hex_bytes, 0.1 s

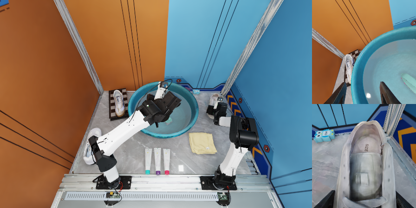R 469 819 638, 24 49 84, 96 0 -27, 81. L -18 507 468, -24 37 90, 89 44 6, 50. Camera 882, 0 77 64, 100 0 0

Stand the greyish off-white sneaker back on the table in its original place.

7E580580E8008008009137F87F78088057F8809798
